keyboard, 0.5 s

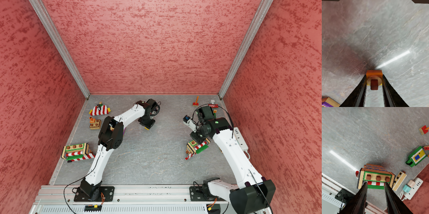R 200 701 372, -10 94 32, 71 -16 69, 37. L -82 877 534, 4 100 7, 84 0 -54, 31. Camera 893, 1 77 63, 100 -1 0

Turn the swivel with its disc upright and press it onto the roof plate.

L> x13
